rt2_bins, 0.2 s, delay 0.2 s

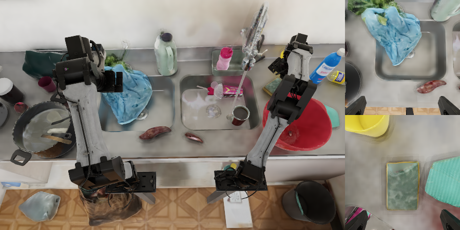R 457 -481 243, 21 -28 -94, -82 -57 -1, 94. L 280 278 457, 50 1 -87, 0 -100 -1, 95. Camera -152 44 1037, 47 1 -89, -2 -100 -2

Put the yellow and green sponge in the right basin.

0 129 128 128 128 128 128 0 128 128 128 128 128 128 0
